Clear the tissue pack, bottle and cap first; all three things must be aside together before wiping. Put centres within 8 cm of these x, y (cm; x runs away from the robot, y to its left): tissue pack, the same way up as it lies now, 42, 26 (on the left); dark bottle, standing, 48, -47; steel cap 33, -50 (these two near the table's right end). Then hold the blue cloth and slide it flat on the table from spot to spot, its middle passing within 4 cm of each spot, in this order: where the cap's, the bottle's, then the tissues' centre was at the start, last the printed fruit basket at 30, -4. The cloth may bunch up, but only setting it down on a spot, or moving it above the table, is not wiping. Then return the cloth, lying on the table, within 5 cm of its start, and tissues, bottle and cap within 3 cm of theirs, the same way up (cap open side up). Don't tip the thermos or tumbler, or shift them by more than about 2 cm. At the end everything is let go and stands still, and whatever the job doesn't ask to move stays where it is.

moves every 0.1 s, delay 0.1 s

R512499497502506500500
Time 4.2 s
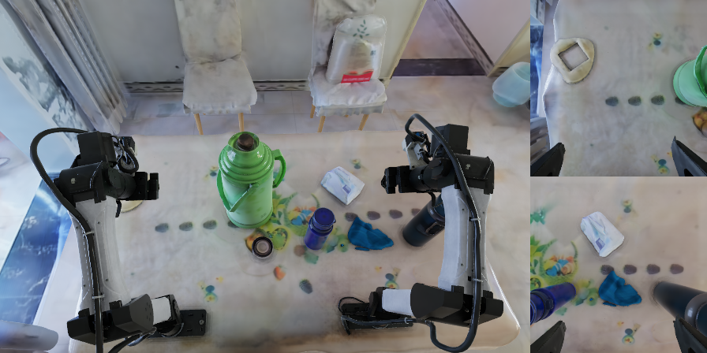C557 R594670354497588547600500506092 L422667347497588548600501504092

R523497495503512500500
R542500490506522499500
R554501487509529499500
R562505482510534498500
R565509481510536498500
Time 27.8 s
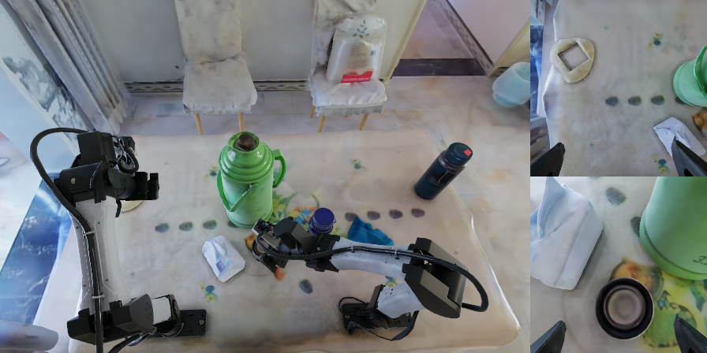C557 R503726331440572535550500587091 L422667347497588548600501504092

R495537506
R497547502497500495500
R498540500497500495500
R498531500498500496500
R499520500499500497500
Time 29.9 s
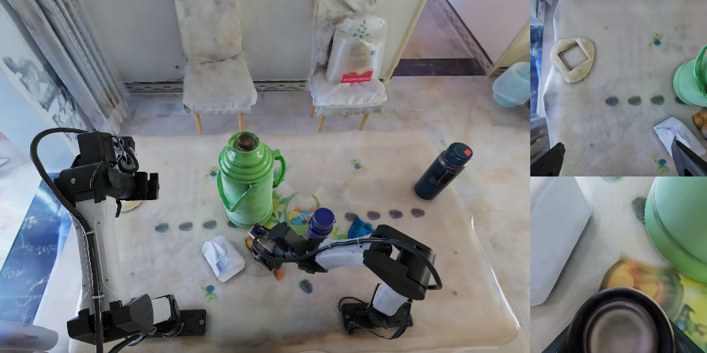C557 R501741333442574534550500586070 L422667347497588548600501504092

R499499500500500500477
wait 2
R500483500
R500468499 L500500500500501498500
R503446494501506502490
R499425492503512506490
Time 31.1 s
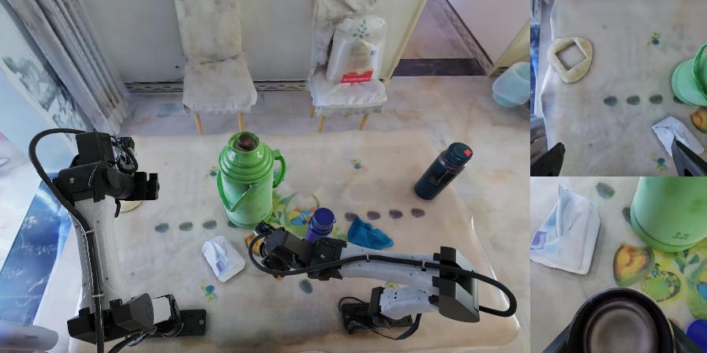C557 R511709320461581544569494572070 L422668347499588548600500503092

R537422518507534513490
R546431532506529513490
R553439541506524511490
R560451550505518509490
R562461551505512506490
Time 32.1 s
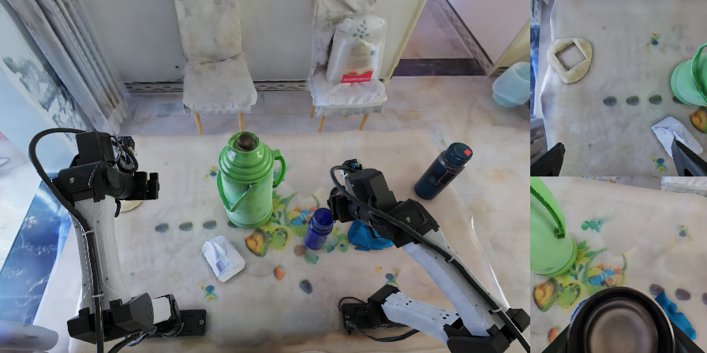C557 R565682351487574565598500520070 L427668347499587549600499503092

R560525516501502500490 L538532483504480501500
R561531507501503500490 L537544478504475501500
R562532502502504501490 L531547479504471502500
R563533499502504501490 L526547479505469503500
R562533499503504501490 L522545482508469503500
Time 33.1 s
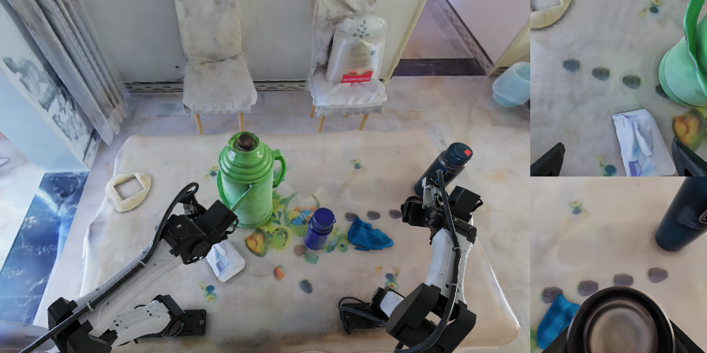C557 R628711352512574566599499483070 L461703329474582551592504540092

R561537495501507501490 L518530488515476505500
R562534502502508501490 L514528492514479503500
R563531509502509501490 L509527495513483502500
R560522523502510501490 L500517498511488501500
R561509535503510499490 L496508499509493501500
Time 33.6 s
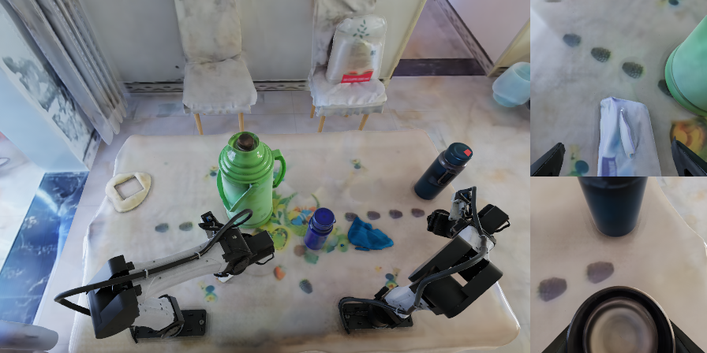C557 R652727353518576562596501471070 L468713325461577550582505557092

R549509535504510498490 L495502501508496501500
R537515528503509498490 L495501502506498502500
R520524516501507500490 L495501502505500502500
R511528510501505500490 L495502501504500503500
R505520507502503500490 L496501501503500503500
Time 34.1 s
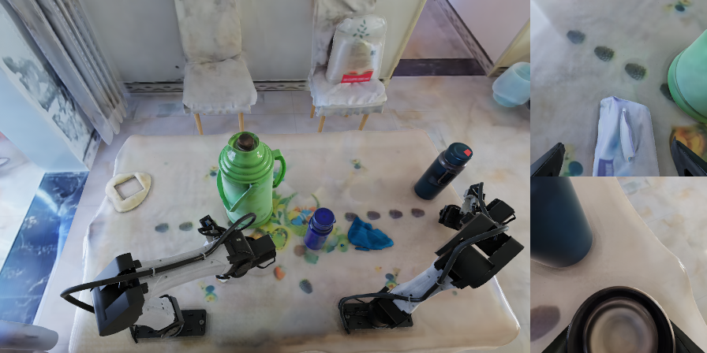C557 R668736362526574562593499462070 L467714325460575552580502560092

R500517503 L498499501503500501500
R496512500
R495509499
R495505500
R495504500
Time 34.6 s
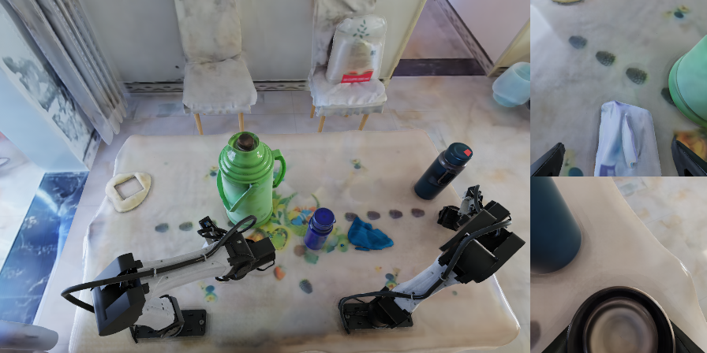C557 R669739363527574562592499461070 L466714325459573554580501560092

R495504500
R495505500
R496504500
R498502500
hold
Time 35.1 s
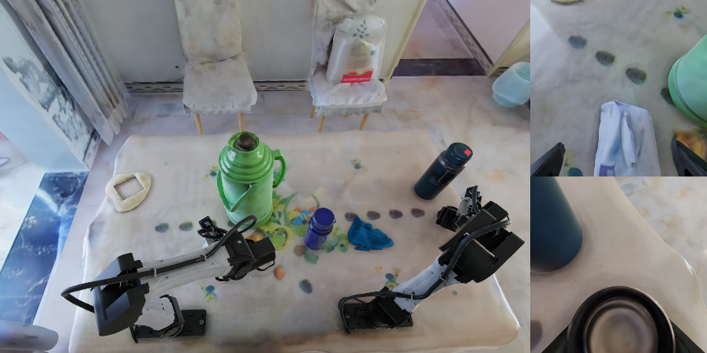C557 R668740362526574562592500461070 L466714325459573554580501560092

hold
hold
L505509501499499500500
L509518502499498500500
L508532501
L505543499498498502500
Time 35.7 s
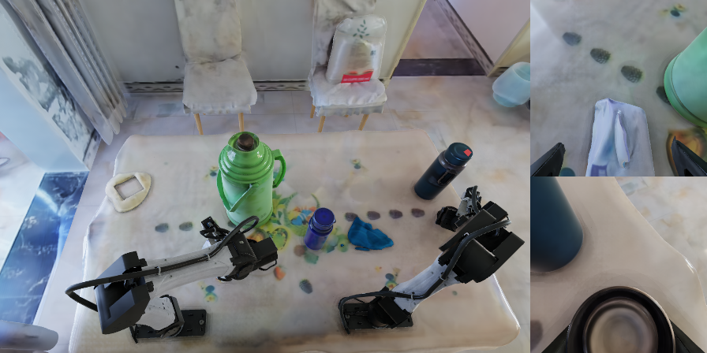C557 R668740362526574562592500460070 L469718327460574555580498560092

L500542497498498502500
L498537497498498503500
L497530497498498502500
L498526497498499502500
L497516497
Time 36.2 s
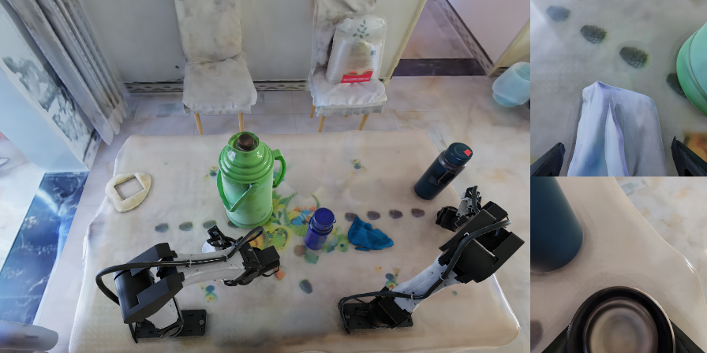C557 R668740362526574562592500460070 L470732326459573554579499561092

L498509497498499502500
L499505498
L499505499
L499504499
L499504499
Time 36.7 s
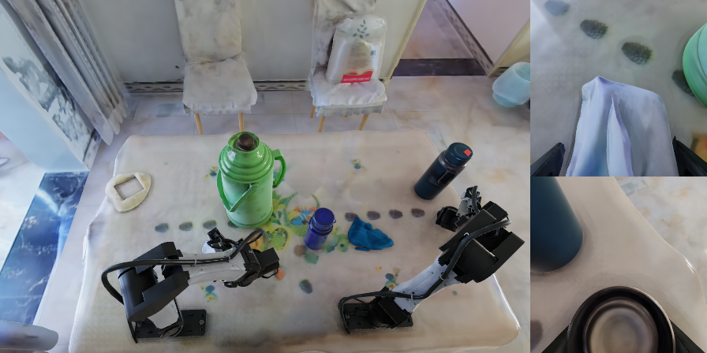C557 R668740362526574562592500460070 L470734326458573554579500561092

L500503499
L500502499
hold
hold
hold
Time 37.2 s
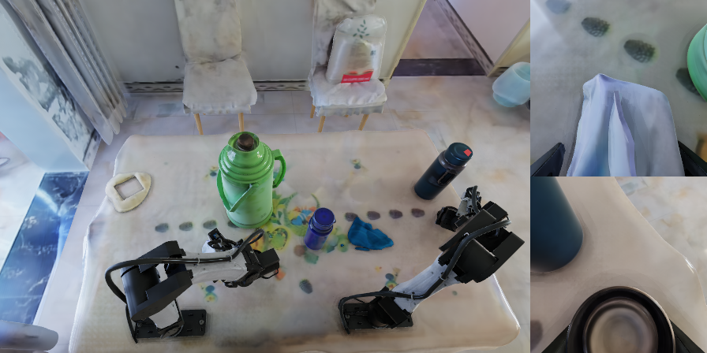C557 R668740362526574562592500460070 L469735326458573553579501562092

R500500500500500500523 L501500501500500500461
R500500500500500500523 L501500501500500500461
R500500500500500500517 L501499501500500500479
R499500500 L501499501500500500481
L501499501500500499481
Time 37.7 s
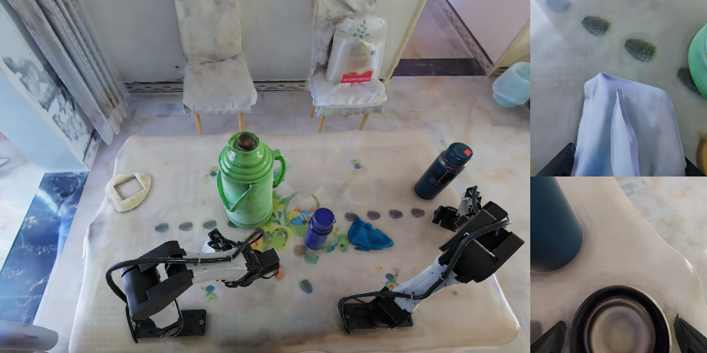C557 R667741362526574562592501461091 L469735326457574553579501562073

L502499501500501499481
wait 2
R498485499 L500486501
R497470498 L498474503500502500490
R493453497500497499500 L496467508501506498490
R494434500504494495500 L492465514502509498490
R488436502506486492500 L483471519501514500490
R479448500506479493500 L477477522501518503490
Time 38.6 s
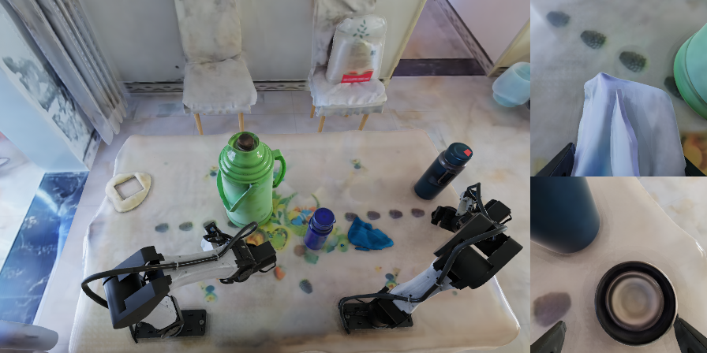C557 R661732358519578559593504464091 L468725329464575555582497557073

R463468495504470495500 L472486520500521506490
R454479492504463495500 L469492517498522509490
R446482490505459494500 L470498516496523510490
R440485488504457494500 L471501516496524510490
R437487487504456494500 L473505516495526510490
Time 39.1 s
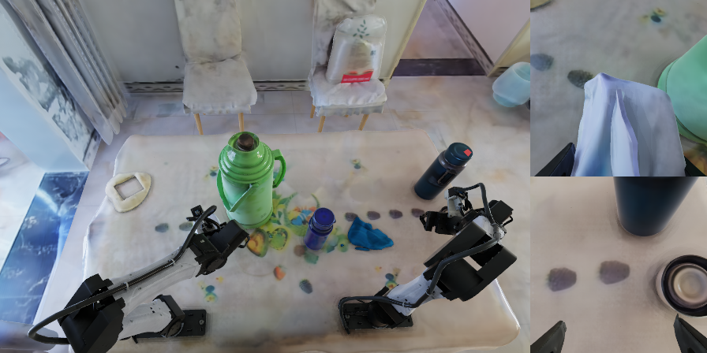C557 R640728353491580559600508505091 L458720340478572565591491540073

R437487488506455493500 L474508516495528510490
R437490487506455493500 L476510520494530509490
R438491486506455494500 L479510523494533508490
R438490485506456494500 L485509532495538506490
R439488484506457494500 L492510539495543505490
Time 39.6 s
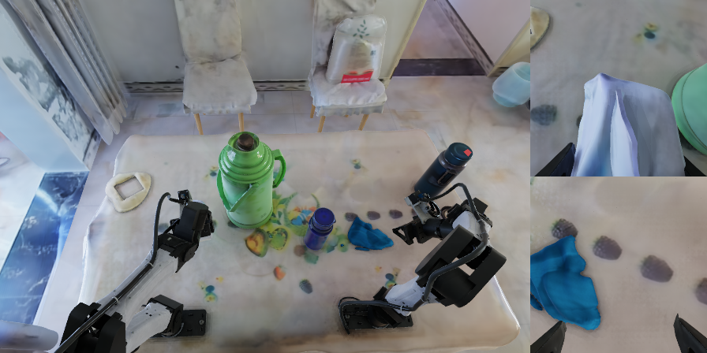C557 R613728348461581543581508558091 L445720353491571570599497516073

R444485485507460494500 L498509546496547503490
R450485486506464495500 L503497557500550501490
R465493489505474496500 L507489565504551499490
R477502492504481496500 L510488566506552498490
R490503494503490497500 L517490561506551498490
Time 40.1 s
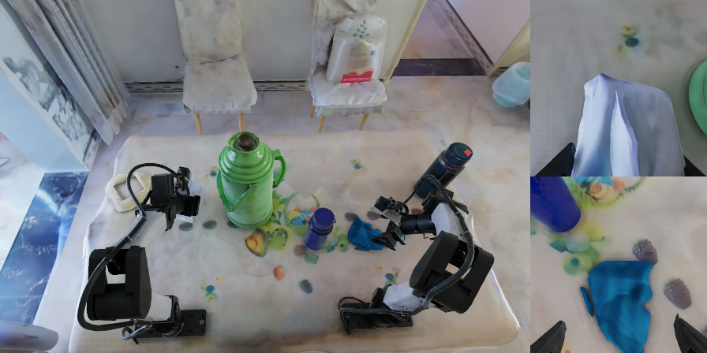C557 R593726344448582525548504587091 L439725376521578559594499467073

R496500496502495498500 L523490558507550497490
R501497499503498498500 L533489552508548497490
R501496500503498498500 L538490547509546496490
R501496500502499498500 L542496538509541496490
R501496500 L547502533509537496490
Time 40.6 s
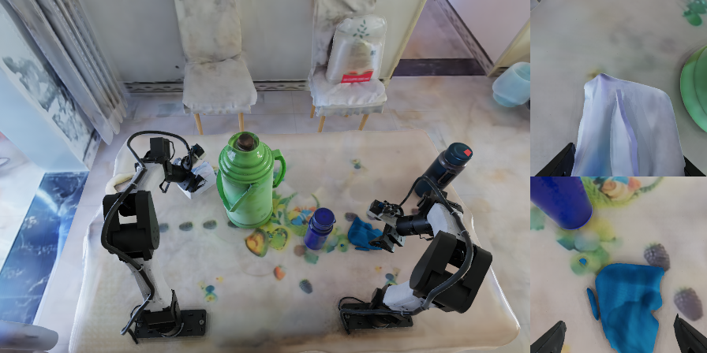C557 R591726343448582523545503589091 L449727397551578536560496420073

R500496500 L544511523508527496490
R500497500 L537518517507519495490
L523516509504511495490
L514511506503506496490
L509502505504504496490
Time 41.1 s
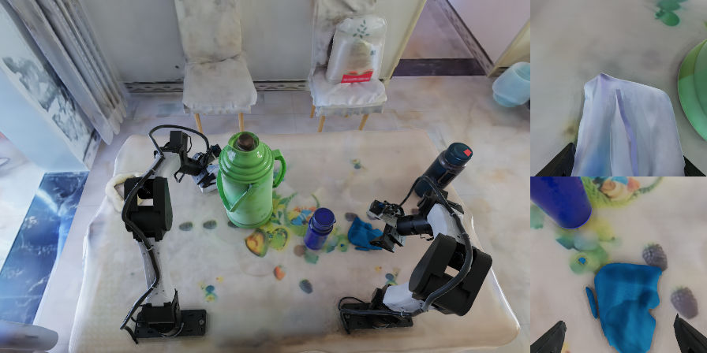C557 R592726343449583524544501590091 L458734402558576528545499411073

L508499503503503496490
L509500500501503496490
L509500499500503496490
L509500499500503496490
L509500499500503496490
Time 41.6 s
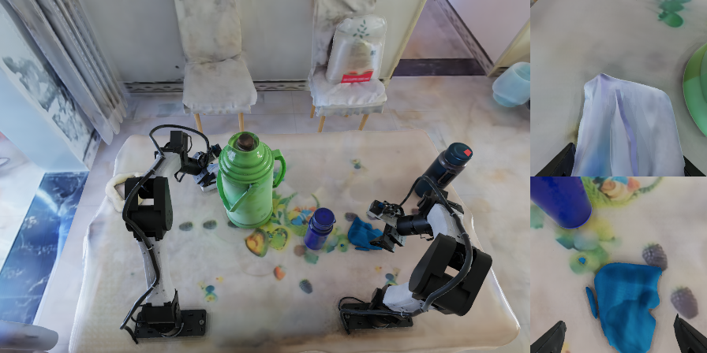C557 R592726343449583524544501590091 L459734403558576529545500411073

L507499499501503497490
L505498500501502498490
L503498500
hold
hold
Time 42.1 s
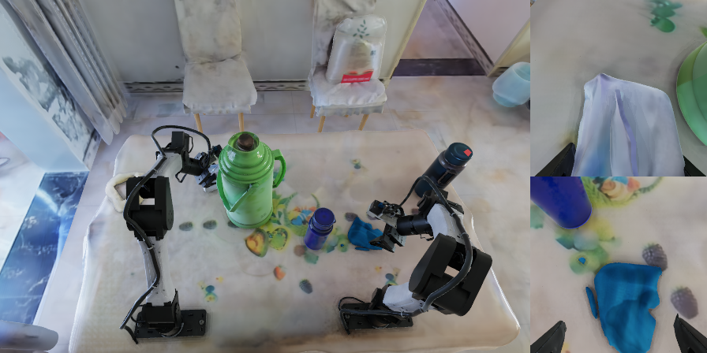C557 R592726343449583524544501590091 L461734402561574528542499409073

hold
hold
R500499500500500500466 L499500501500500500520
R500499500500500500466 L499500501500500500520
R500500500501500500484 L499500501500500500514
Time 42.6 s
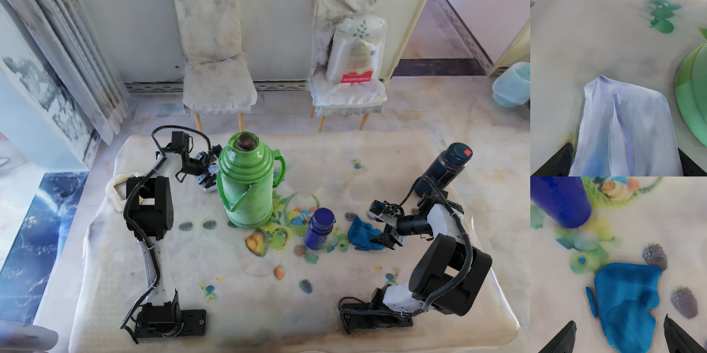C557 R592726343449583524544501590058 L461734402562573528542500409091

hold
L499502500
L498502500
R501511500 L493490499
R502522501 L487477499
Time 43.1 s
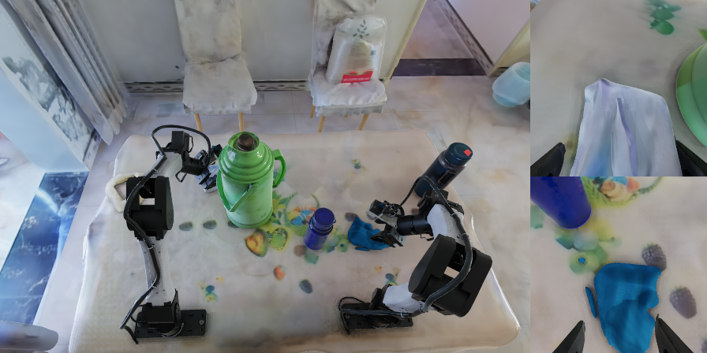C557 R592726344450583525544499590058 L461733402562574528542499409091

R502532499 L482459496
R500538496496500502500 L475445494
R499535495496500503500 L475443495505499500500
R498530495496500502500 L480441497508500501500
R498519495497500502500 L489452499508500501500
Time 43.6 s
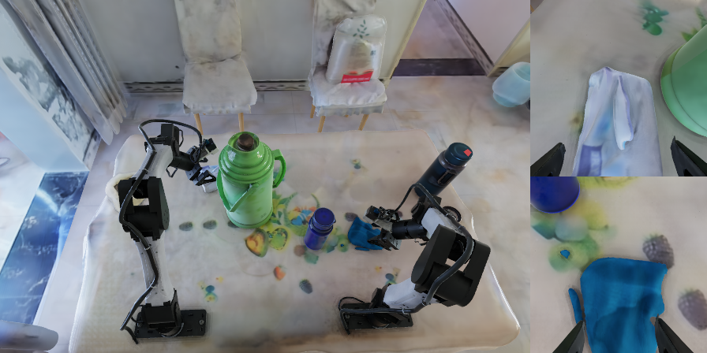C557 R592737345450583526543498590058 L454722400562575524542494410091

R499512495497501502500 L495465499507501500500
R500507496497501502500 L497476498505500500500
R499507497497501502500 L497481497504500500500
R499506497497500502500 L496481498503499500500
R499506497497501502500 L496481498503499500500
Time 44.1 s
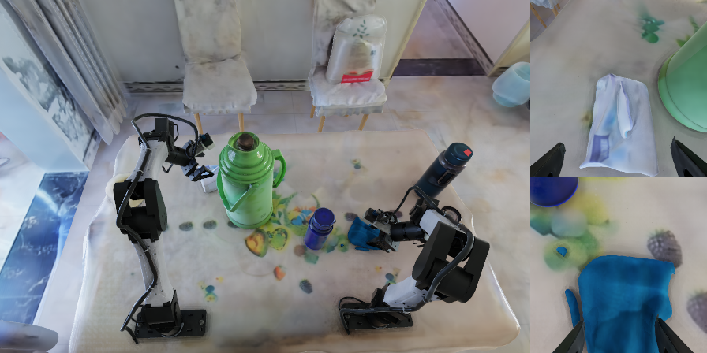C557 R592739344449583525543500590058 L453717400562574526541497409091

R500504498 L497482498503499500500
R500502498 L498486499503499500500
R500502499 L499493499
hold
L500505499
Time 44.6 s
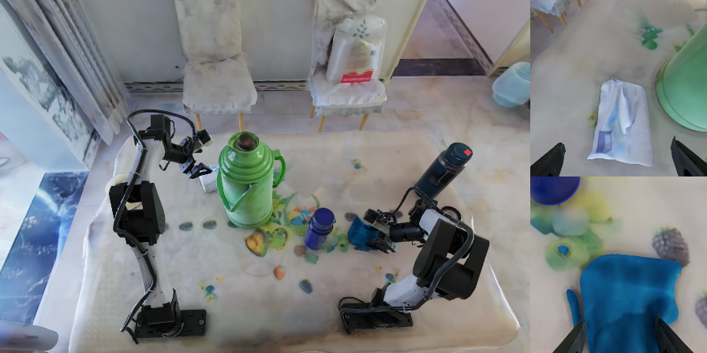C557 R592740343449583523543501590058 L452712400562573529542500409091

L500505499
L500505499
L500505499
L500505499
L500505499
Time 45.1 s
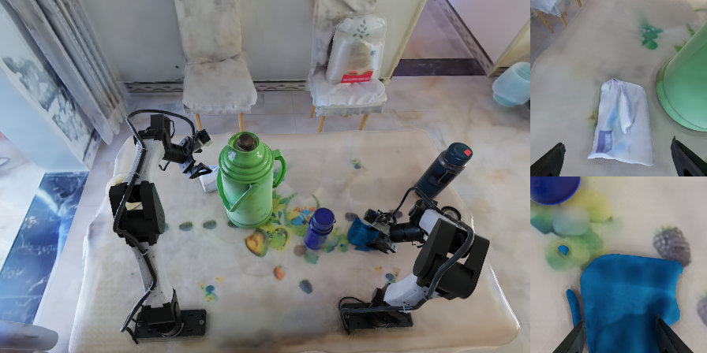C557 R592740343449582524544501590058 L452712400562573529542500409091

L500505499
L500505499
L500505499
L500505499
L500504499
L500504500
L500503500
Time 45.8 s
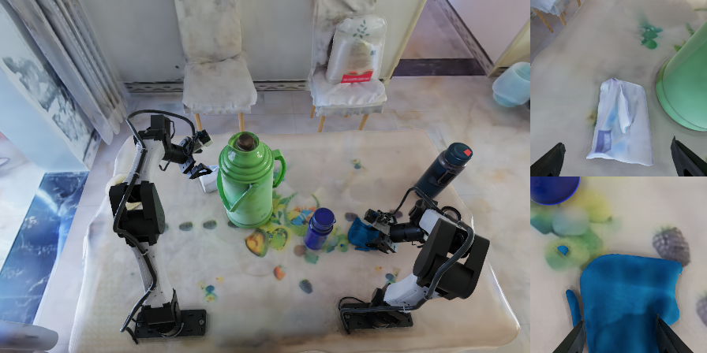C557 R592740343449582524544501590058 L452712400562573529542500409091

L500503500
L500503500
R500500500500500500460 L500503500
R500500500500500500460 L500503500
R500500500500500500464 L500502501
R500500500500500500464 L500502501
R500500499500500499464 L500502501
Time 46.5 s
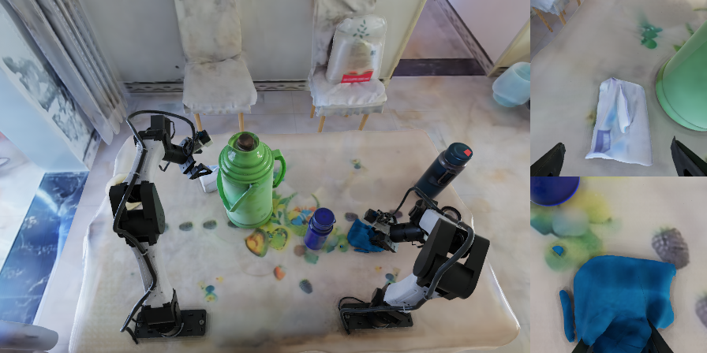C557 R592740343448582524544501590037 L452713399562573528542499409091

hold
hold
hold
hold
hold
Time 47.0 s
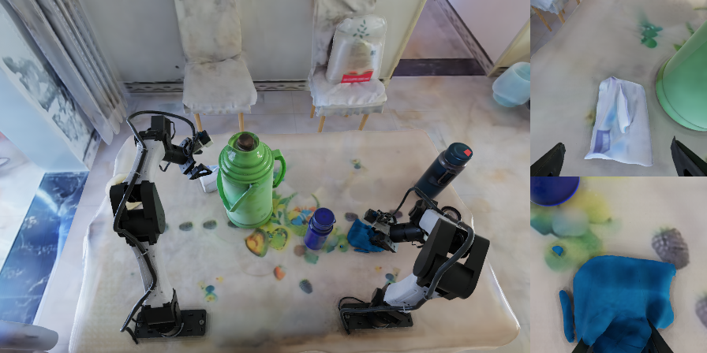C557 R592740343448582524544501590037 L452713399562573528542499409091

hold
R493502484500495499490
R485503468500490499490
R474503450500482499490
R466502438500476499490
R458503439502473498490
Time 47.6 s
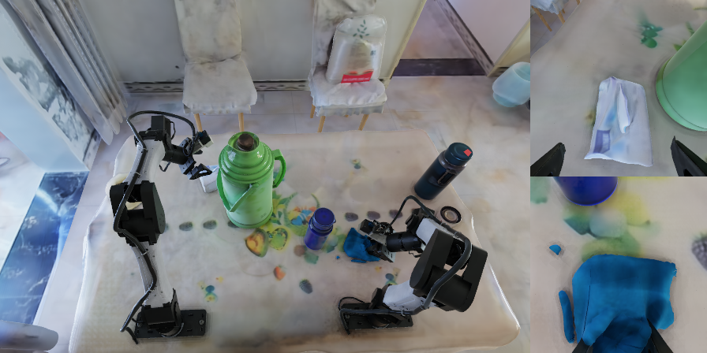C557 R581741327444581516530502595036 L452713399562573528542499409091

R453503443503471498490
R451503456502476498490
R451503465499482499490
R454503476497492499490
R459503482494501499490
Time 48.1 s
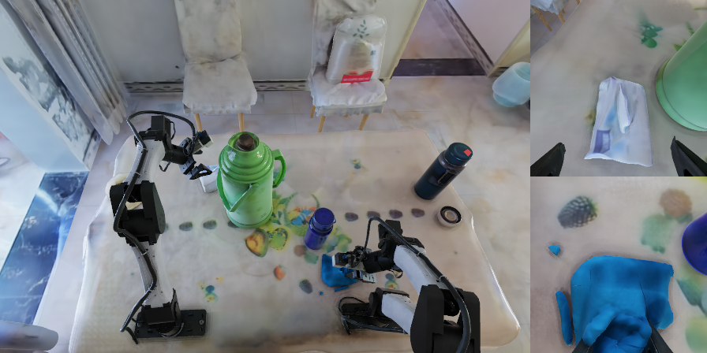C557 R559740314441581503495493600036 L452713399562573528542499409091

R464504485491509498490
R467505488490513497490
R469505491490517496490
R470506493491520496490
R467506496492522496490
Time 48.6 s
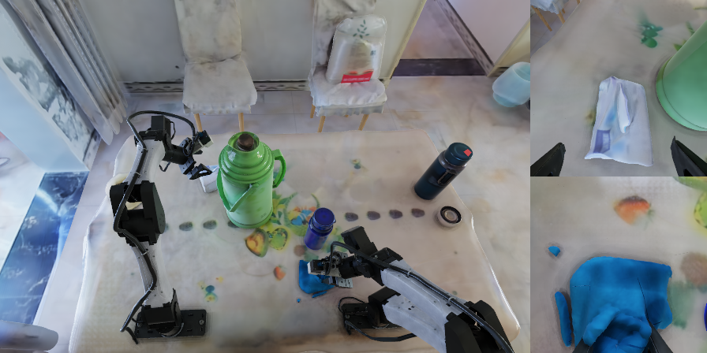C557 R543740310440580504499494600036 L452713399562573528542499409091

R463506498493523495490
R453505505493522495490
R445504512494520495490
R440503525497516495490
R440503533498511495490
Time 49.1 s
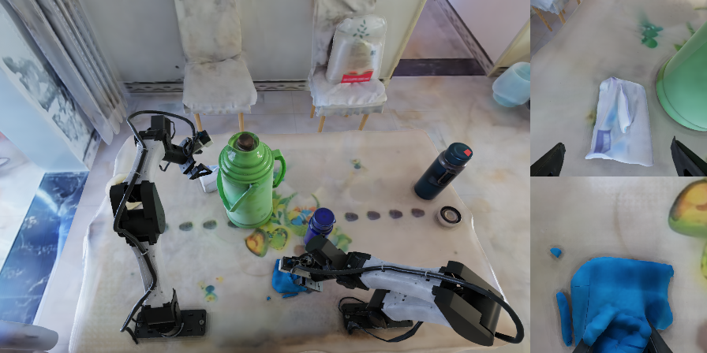C557 R517740313441580508514501599036 L452713400562573528542499409091

R448505541499505495490
R452506545501499496490
R463506542501496496490
R473505538501494497490
R486505524501495497490
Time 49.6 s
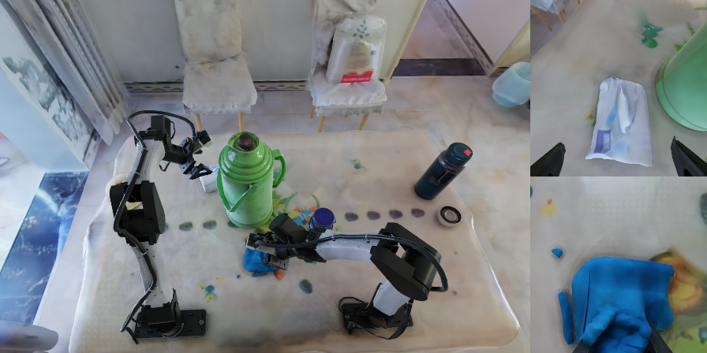C557 R501740328442581506514502599036 L452713400562573528542499409091

R494506513501497497490
R499505506501498497490
R499505506
R499505506
R499505506
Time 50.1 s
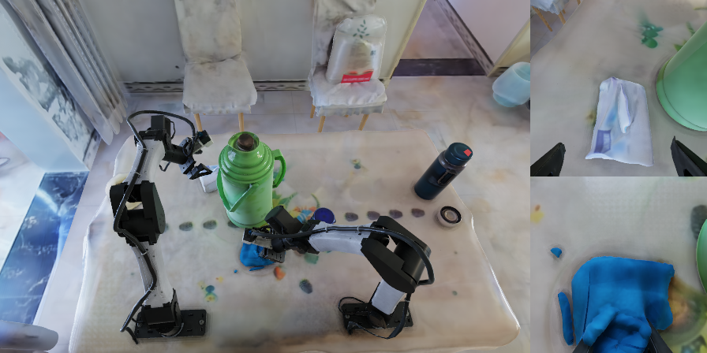C557 R499740330443582505511501599036 L452713400562573528542499409091

R500506505
R501505503
R503505502
R503505502
R503505501
